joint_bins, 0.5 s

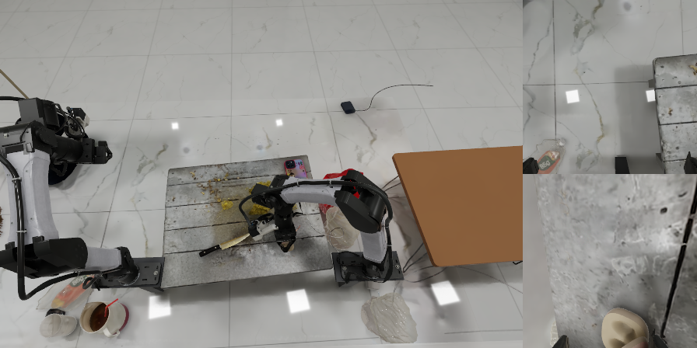R joints 61 114 75 -68 -23 -40, 81 -114 38, -48 -3 -88, 87 12 -48, 50. L joints 13 78 98 -84 6 12, 278 446 303, 46 0 -89, 0 -100 0, 92. Camera -182 -33 956, 51 -1 -86, -3 -100 0

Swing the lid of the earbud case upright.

161 92 91 169 189 169 115 128 128 128 128 128 128 255
